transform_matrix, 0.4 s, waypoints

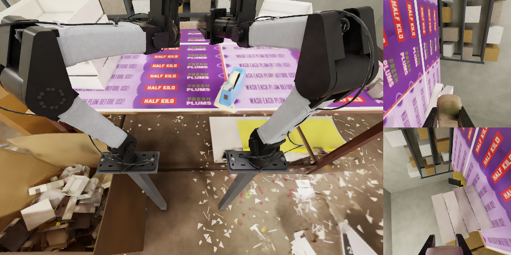R 416 -36 282, 74 64 -23, -29 -1 -96, 24. L 395 72 289, 96 0 -26, 26 0 96, 23. Camera -243 0 552, 58 0 -81, 0 -100 -1
right matrix: 0.612 -0.285 0.738 0.416 -0.772 -0.011 0.636 -0.036 -0.173 -0.958 -0.227 0.282; gripper: 0.024
left matrix: -0.001 0.263 0.965 0.395 1.000 0.001 0.001 0.072 -0.001 0.965 -0.263 0.289; gripper: 0.023

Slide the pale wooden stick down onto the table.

right matrix: 0.610 -0.277 0.742 0.416 -0.773 -0.005 0.634 -0.037 -0.172 -0.961 -0.218 0.284; gripper: 0.000
left matrix: 0.000 0.267 0.964 0.394 1.000 0.003 -0.001 0.072 -0.004 0.964 -0.267 0.287; gripper: 0.045
